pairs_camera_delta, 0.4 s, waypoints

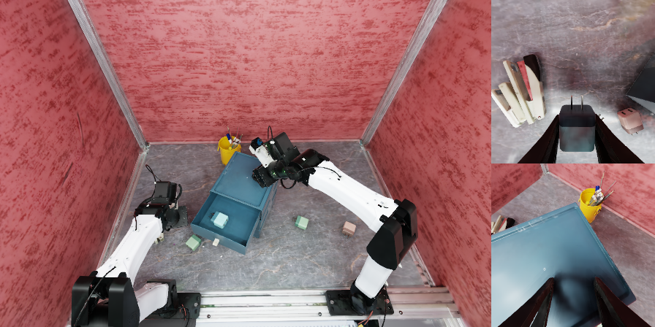R 54 32 817, -41 12 90, 76 -51 41, 54. L -247 203 855, -4 28 96, 98 -15 8, 41. Camera 880, 0 -65 -76

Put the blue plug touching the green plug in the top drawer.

R: position x=+8 y=+21 z=+19 rotation rx=-4.4 ry=+2.9 rz=-1.8 grip=+1 | L: position x=+22 y=-41 z=-68 rotation rx=-0.7 ry=+15.8 rz=+17.2 grip=-41
